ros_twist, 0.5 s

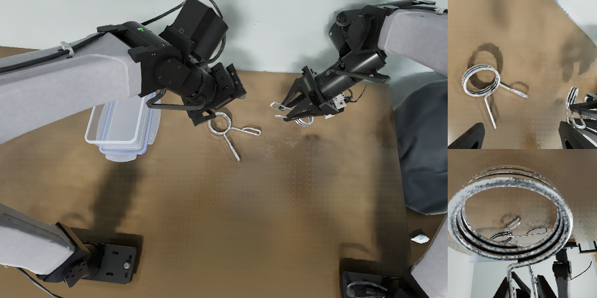R 351 -91 96, -25 67 -70, -95 -31 4, 26. L 343 46 128, 30 -38 -88, 37 -80 47, 77. Camera 52 -1 565, 39 9 -92, 10 -99 -5

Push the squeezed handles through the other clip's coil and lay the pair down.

right_twist: {linear: {x: 0.001, y: -0.042, z: 0.006}, angular: {x: 0.00, y: 0.00, z: 0.00}}
right_gripper: {position: 0.000}
left_twist: {linear: {x: 0.021, y: -0.021, z: -0.040}, angular: {x: 0.85, y: 0.09, z: 0.20}}
left_gripper: {position: 0.078}
